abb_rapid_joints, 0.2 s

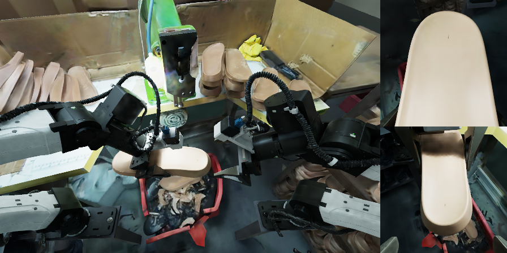R joints 47 42 34 -34 -28 -22, 109 -81 107, 12 80 -59, 99 -15 0, 94. L joints -47 65 41 -34 30 40, 128 53 64, -4 -68 -73, -100 8 -2, 86. Camera -87 3 483, 62 -3 -79, -4 -100 1
T_ROB_R: MoveAbsJ [46.7,41.6,33.7,-33.5,-27.6,-22.5], vmax, fine, tool0;
T_ROB_R: g_MoveTo 94.0;
T_ROB_L: MoveAbsJ [-46.8,64.9,41.1,-33.6,29.8,39.9], vmax, fine, tool0;
T_ROB_L: g_MoveTo 86.3;

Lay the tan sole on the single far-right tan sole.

T_ROB_R: MoveAbsJ [46.9,41.2,33.2,-31.9,-28.9,-23.0], vmax, fine, tool0;
T_ROB_L: MoveAbsJ [-47.3,63.2,41.4,-34.3,30.7,39.2], vmax, fine, tool0;
T_ROB_L: g_MoveTo 54.6;
